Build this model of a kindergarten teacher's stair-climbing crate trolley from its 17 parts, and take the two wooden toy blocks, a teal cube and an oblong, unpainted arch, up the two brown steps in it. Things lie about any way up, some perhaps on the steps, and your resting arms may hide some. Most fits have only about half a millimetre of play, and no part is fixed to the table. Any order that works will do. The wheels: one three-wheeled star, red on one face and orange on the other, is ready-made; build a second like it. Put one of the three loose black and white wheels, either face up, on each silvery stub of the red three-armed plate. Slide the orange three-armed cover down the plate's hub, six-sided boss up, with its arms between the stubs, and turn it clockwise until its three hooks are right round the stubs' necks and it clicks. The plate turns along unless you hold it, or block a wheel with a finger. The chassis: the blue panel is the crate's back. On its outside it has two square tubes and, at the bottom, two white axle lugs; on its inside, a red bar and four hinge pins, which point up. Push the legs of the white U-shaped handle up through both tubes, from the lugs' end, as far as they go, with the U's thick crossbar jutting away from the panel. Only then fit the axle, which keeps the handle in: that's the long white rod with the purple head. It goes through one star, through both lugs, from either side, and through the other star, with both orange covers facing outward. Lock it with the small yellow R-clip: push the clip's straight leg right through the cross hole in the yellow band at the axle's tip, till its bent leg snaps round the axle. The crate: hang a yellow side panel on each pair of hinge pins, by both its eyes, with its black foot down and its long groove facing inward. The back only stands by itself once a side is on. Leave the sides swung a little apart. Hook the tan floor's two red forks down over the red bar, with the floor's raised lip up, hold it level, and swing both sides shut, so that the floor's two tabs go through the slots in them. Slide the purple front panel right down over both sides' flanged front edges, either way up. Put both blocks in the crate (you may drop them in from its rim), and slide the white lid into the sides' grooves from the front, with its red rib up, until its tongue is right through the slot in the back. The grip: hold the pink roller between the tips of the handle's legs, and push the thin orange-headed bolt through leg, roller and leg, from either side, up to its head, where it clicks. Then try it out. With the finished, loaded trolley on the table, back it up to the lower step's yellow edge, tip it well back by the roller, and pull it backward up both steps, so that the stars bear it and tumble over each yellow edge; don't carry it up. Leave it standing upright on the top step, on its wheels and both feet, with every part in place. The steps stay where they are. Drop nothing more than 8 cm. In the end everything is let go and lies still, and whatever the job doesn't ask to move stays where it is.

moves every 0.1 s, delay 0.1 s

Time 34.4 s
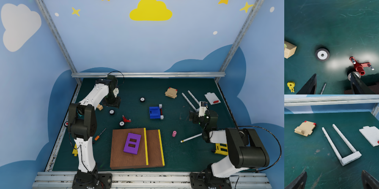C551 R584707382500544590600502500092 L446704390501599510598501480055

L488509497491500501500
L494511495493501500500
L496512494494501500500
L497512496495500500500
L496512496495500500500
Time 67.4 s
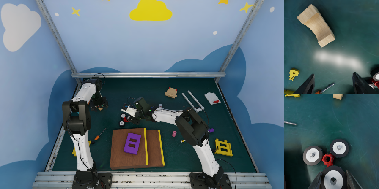C551 R471716374434571523534501594041 L427710386501600500596500527062

R503499500
R503501501
R502502501
R502502502
R501501502
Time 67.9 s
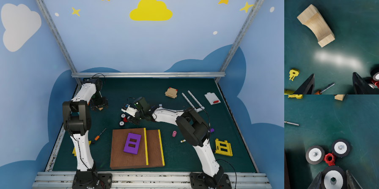C551 R471715373433571522533502594041 L427710386501600500596500527062

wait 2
R499502501
R499503502501501500490
R499503502
R500503503
R500503503
R500503503
R500503503
R500503503
R500503503
R500503502
R500503502
R500503501
R500503501
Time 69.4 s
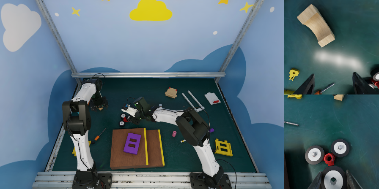C551 R471715373433571523534501594041 L427710386501600500596500527062

R500503501
R501504500
R501503500
R500503499
R500504499
R500503499
R500503499
R500503499
R500503499
R501503500
R501503500
R500503500
R500501499
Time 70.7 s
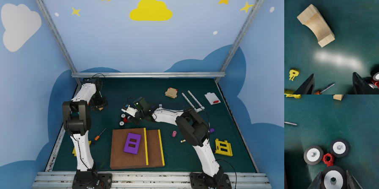C551 R471716374434571523534501594041 L427710386501600500596500527062

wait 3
R500501500
R499502499
R499503499
R499504500
R499505500
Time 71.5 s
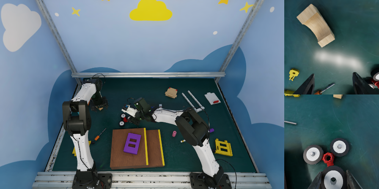C551 R472717374434571523534501594041 L427710386501600499596500527062

R499505500
R499505500
R499505500
R499505499
R499504500
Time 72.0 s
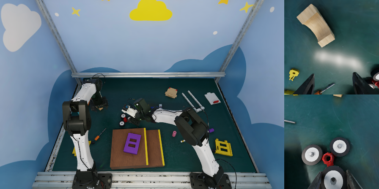C551 R472718374434571523534501594041 L427710386501600499596500527062

R499503500
hold
hold
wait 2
R500503500
R500505500
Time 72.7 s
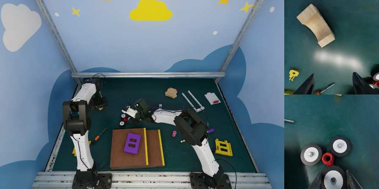C551 R472719374434571523535501594041 L427710386501600499596500527062

R500507499
R500508500
R500507500
R500506500
R499503500
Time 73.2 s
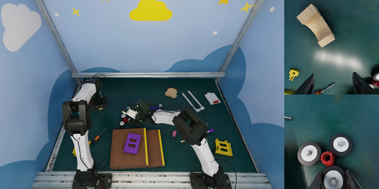C551 R472722373434571523535501594041 L427710386501600499596500527062

hold
hold
hold
hold
R500502500500499500514 L490497508503502500500
R500501500500499500514 L479493517506503500500
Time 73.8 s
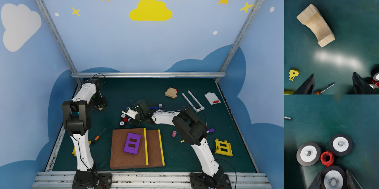C551 R472722374434571524535501594041 L427710386501600499596500527062

R500501499500499500513 L469490525509505500500
R500500499 L460485532512506501500
L468485529511506501500
R502496500 L470486528512508501500
R505494500500500500500 L469487529512509501500
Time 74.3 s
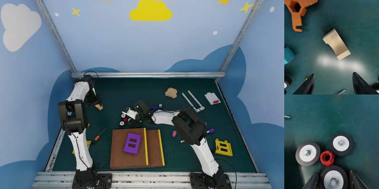C551 R472723374434571524535501594054 L415708393500600506597499524062

R506493500 L468487529512509501500
R506490498 L464488529513508502500
R508488497 L467490527512508503500
R509487497 L472492525511508503500
R509486497 L478492524511507502500
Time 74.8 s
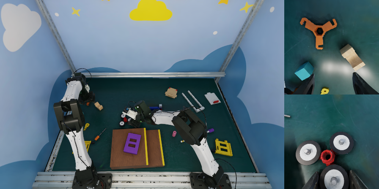C551 R472723373434571524534501594054 L402707400498599515599499515062

R510484498 L483495522510505502471
R511482498 L486496520509504501471
R511481498 L488497520509503501484
R509480499 L489497519509503501500
R507479499 L489496518509502501500
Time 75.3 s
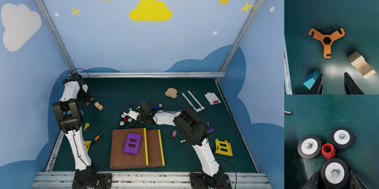C551 R475723372435572523535501594054 L398710402498598518599500511033

R507478500 L489496518508502501500
R507477500 L489499516507502501500
R506477500 L490499515507502501500
R504478500 L491495515507502501500
R503479500 L493491514507501501500
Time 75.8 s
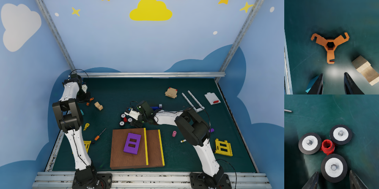C551 R476722372435572523535501594054 L396712404498598520600500510033

R503480500 L494491513507501501500
R503480500 L495491512507501501500
R502482501 L495491512506501501500
R501488501 L495492510505500500500
R501498499 L496493507504500500500
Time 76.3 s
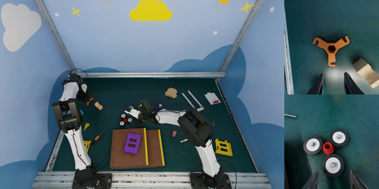C551 R476716372433571524534501594054 L395711406497597523600500509033

R501503499 L498495505503500500500
R500504499 L500499502
R500503500
R500502500
R500502500
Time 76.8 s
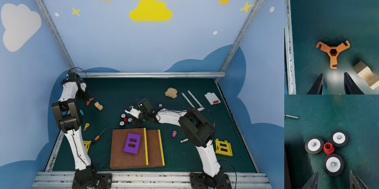C551 R477717372434571523534501594054 L394710407497597526600500509033

R500502500
R500502500
R500502500
R500502500
R500502500 L502506502
R500502500 L503513504
R500502500 L503519505
R500502500 L502524504
R500502500 L502525502
R500502500 L502522502
R500502500 L502518502
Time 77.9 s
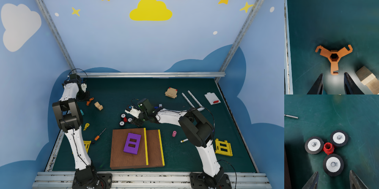C551 R477717372434571523534501594054 L394715409497596527600500509033

R500502500 L502516502
L503517501
L503519501
L503518500
L504515499
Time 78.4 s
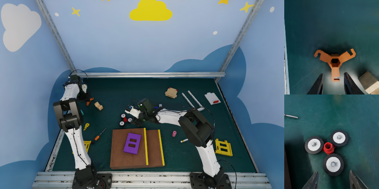C551 R477717372434571523534501594054 L394717410497596527600500509033

L504511498
L504509498
L504509498
L504509498
L504508498
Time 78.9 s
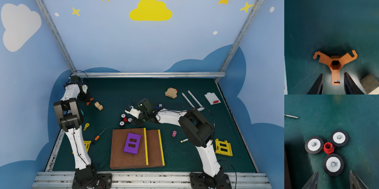C551 R477717372434571523534501594054 L394719411497596527600500509033

L503506499
L502504499
hold
hold
hold
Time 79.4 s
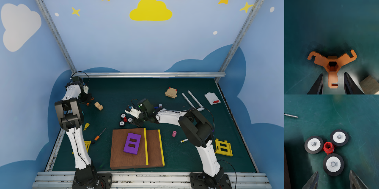C551 R477717372434571523534501594054 L395721410498597526600500509033

hold
hold
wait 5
L499499500501501500488
L499499500501501500488
L499499500501501500493
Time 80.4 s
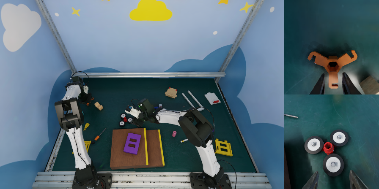C551 R477717372434571523534501594054 L395721410498597525600500510022

L499497500
L500496501
L500496500
L500496501501501500480
L500496501501501500480
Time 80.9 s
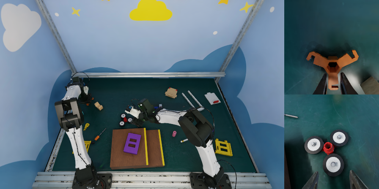C551 R477717372434571523534501594054 L395722410498597525600500510018

L501496501501501500486
L501496501501501500486
L501496501501500500486
L501490501
L501484501500499500490
L501477501
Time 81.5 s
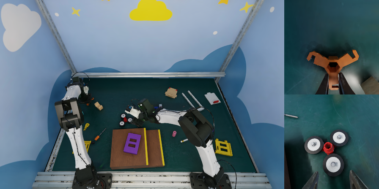C551 R477717372434571523534501594054 L395722410498597525600500509016

L501470501
L500475500
L501482498
L501487497
L501488498
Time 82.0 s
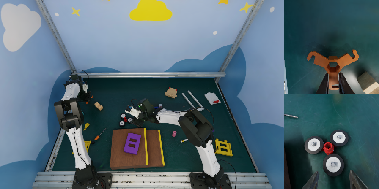C551 R477717372434571523534501594054 L395717410498597525600500509016

L500487500
L500487501
L500488501
L500490501
L500495500
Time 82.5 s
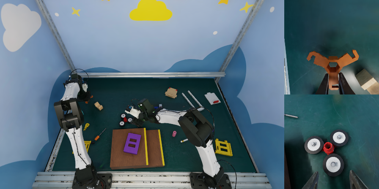C551 R477717372434571523534501594054 L395714410498597526600500509016

hold
L500502500
L500503500
L500503500
L500503500
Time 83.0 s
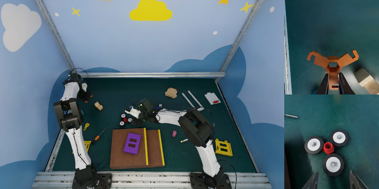C551 R477717372434571523534501594054 L395713410497597526600500510016

L500502500
L500503500
L500502500
L500503500
L500502500
R504496501 L504488504501500500490
R509491502500501500500 L509474507502499500490
R509491502 L509474507
R516482509500503500500 L519477510504499500490
R520471516501504501500 L527485510504498499490
R524465519501505501500 L531485512506497499490
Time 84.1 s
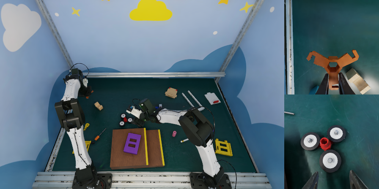C551 R481718374436573524537502593054 L400706415497595530599500510016

R526458523502506502500 L536483516509497499490
R525455525502506502500 L536483519512496498490
R525454527502506502500 L535484522513495498490
R518458521502505502500 L525488520512495498490
R519457521502505502500 L525490520512495498490
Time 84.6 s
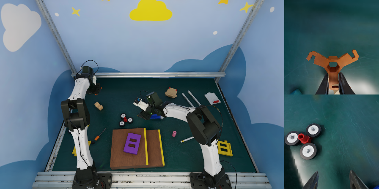C551 R492711384439573531547502588054 L417702420499592539599497511016

R521457520502505502500 L528491518513495497490
R525454525502506502500 L533488520514495496490
R522457521503505502500 L529487518513497497490
R523456520503505502500 L531484520514497496490
R523456518503505502500 L532485517514496495490
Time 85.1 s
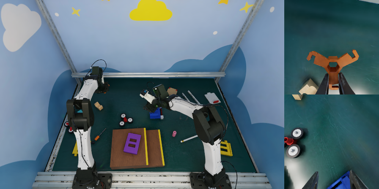C551 R501704393442573536555502583054 L430702424501588548599491513016

R527454521503507502500 L536486517515496494490
R523456518503506502500 L529487515514497495490
R525456517503506502500 L531485515514497494490
R527455517503506502500 L532484514515496493490
R532454519503507502500 L537483514516496492490
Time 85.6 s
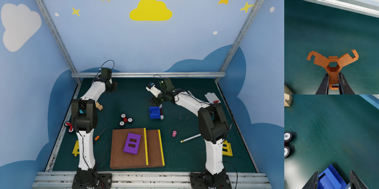C551 R511698401446573541562502578054 L444701426506583556598484514016

R527457515503506502500 L531483512514497494490
R527456513503506502500 L534482512514498493490
R527456511502506501500 L534482510515497491490
R532453513503507501500 L537483508515497490490
R528457510503506502500 L531483508514498491490
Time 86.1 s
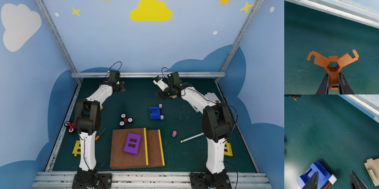C551 R523690409450573547570502571054 L459701426511576564596474514016

R528461507502506501500 L533481507514498490490
R525462504502506501500 L534480505515498489490
R526459506503506501500 L538479502515498488490
R522462505503505501500 L532479504514498490490
R517474497501501501500 L534478502514499488490
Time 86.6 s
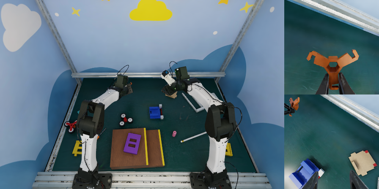C551 R534685413454573551576502565054 L475701424519569570592463511016

R511486489498497500500 L533478500514498487490
R508496483495493500500 L537478496514498486490
R505495483496493500500 L531478498513499488490
R505502479494491501500 L532476496514500486490
R505508475492489501500 L531476493514499485490
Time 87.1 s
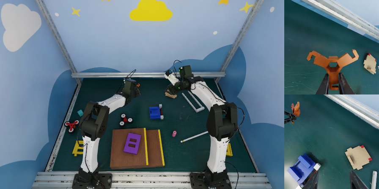C551 R538686411454576546574504567054 L488700419528561574587451507016

R506516470489487502500 L535475490514499483490
R505513473490489502500 L530475494512500486490
R504515471489488503500 L531474491512501484490
R504518468487488505500 L529473488512500483490
R504524463485487506500 L532475482512500482490
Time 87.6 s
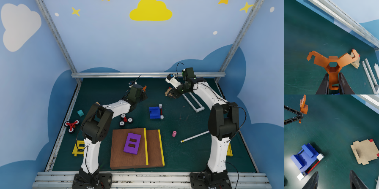C551 R540691405449579534566510574054 L500699412537551577579438504016

R503521467486489505500 L527475487511501484490
R502520466485489507500 L528473485511501483490
R501517464485489509500 L526472483511501481490
R502517460483488510500 L528472477511501480490
R502513465485491509500 L523473483510501483490
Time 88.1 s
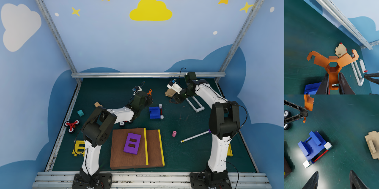C551 R543698397443579520558522578054 L510698403545543578569428500016

R500510464485491511500 L523472481510502482490
R499508461484492513500 L520470479510502480490
R499507459482492515500 L521471472509502479490
R498505466484494512500 L517472480509502483490
R497502466484496514500 L517470477508503481490
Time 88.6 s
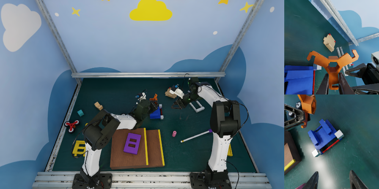C551 R545703388434575506549537579054 L520697392555533577556417496016

R496498465483497515500 L514469475508503479490
R497496463482497517500 L515471468507503478490
R498493464481499519500 L517470463507504477490
R497491465480501520500 L516468460506505476490
R495489467480502520500 L511467464506505476490
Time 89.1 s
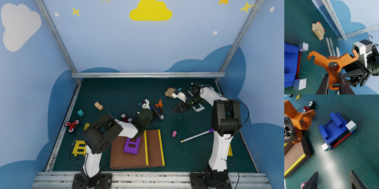C551 R546705381425566496541552574054 L526695378564522574540409493016

R494485470479504521500 L507465465505504475490
R494481471477506522500 L505464464505505475490
R495482475480506518500 L502468472505503479490
R495479478478508519500 L500470485506502484490
R494476481477510519500 L497473497506500488490
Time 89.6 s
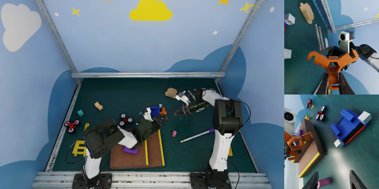C551 R546703374414549490534571562054 L530691363572509569520402492016

R494474483473513520500 L496477501506499491490
R494473485470514520500 L496482501505499493490
R493471489468515519500 L496484501505499494490
R493469492467515518500 L496485501505499495490
R492469494465514516500 L496486501504499496490
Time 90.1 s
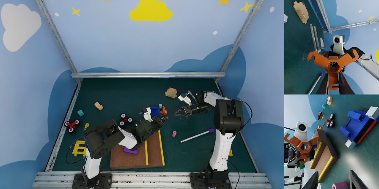C551 R545699371406534493528586542054 L530688363572505569515402491016

R491468495465514514500 L497489500503500497490
R490467496464513513500 L499492500502500498490
R489466497464511512500 L500496500
R488463499469509510500
R488463499473507509500 L500502500
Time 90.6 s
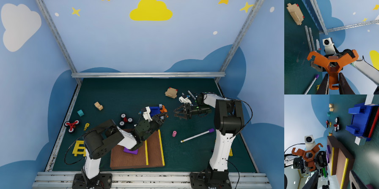C551 R543695371402521497521598501054 L530684363572500570511401488016

R488464498477506508500 L500503500
R490468498482504507500 L500502500
R491471497484504506500 L500502500
R491473497484503506500 L500503500
R489472496484503506500 L500502500
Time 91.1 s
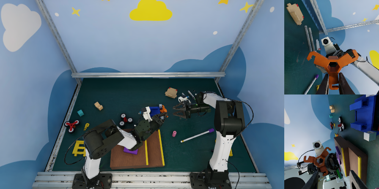C551 R541691372402519498519596480054 L530684363572500570511401488016

R489472496485502506500 L500502500
R491474495489502506500 L500502500
R494477495492501506500 L500502500
R496478495495501506500 L500502500
R496479495496501506500 L500502500
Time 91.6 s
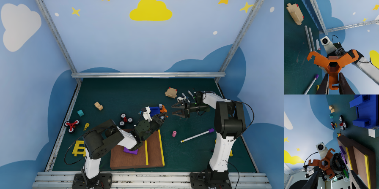C551 R539689372402518498518594471054 L530684363572500570511401488016

R496479495496501506500 L500502500
R496479495496500506500 L500502500
R496482495497500505500 L500502500
R497487496498500503500 L500502500
R498491498
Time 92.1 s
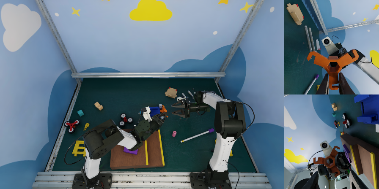C551 R538685371401514498514594468054 L530685363572500570512401488016

R499494499
hold
R500503500
R500504500
R500504500
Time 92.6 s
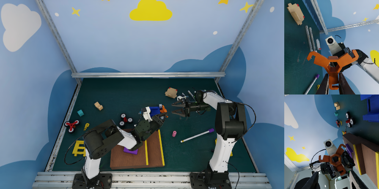C551 R538683371401513498513594469054 L530685363572500569512401488016

R500504500
R500504500
R500503500
R500503500
R500503500
R501503500
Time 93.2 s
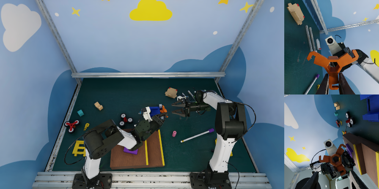C551 R538683371401513498513594468054 L530685363572500569512401488016

R501503500
R501503500
R494504498
R488504497
R483503497
R482496502
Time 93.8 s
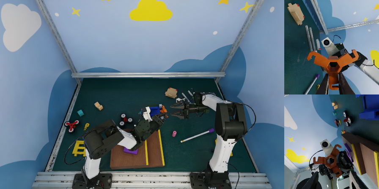C551 R535687368401513497514592464054 L530685363572500569512401488016

R486493507504501500500
R489494510504501500500
R491495510504502500500
R491495508504501500500
R494493507504501500500
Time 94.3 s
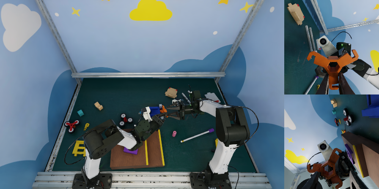C551 R530688368401513496513592463054 L530685363572500570512401488016

R494491508505501499500
R493493506505502499500
R493494504505502499500
R495494505505502499500
R498492509506502499500
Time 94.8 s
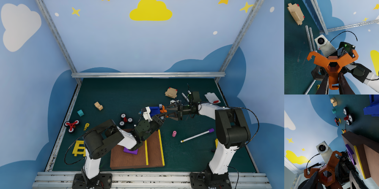C551 R528688367401512496513592462054 L530685363572500570512401488016

R499492508506502499500
R499493506506501499500
R500493506506501499500
R500494505505501499500
R500494504505501499500
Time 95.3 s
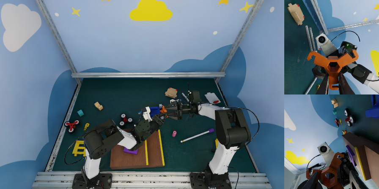C551 R527687369401513497513592464054 L530685363572500570512401488016

R500495504504501499500
R500496503
R500498503
R500499502
hold
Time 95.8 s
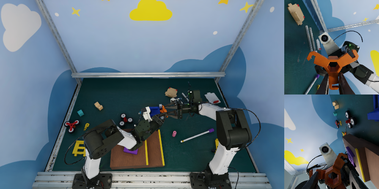C551 R527686369401514499513593467054 L530685363572500570512401488016

hold
hold
R500501500500500500474
R500501500500500500474
R500501500500500500486
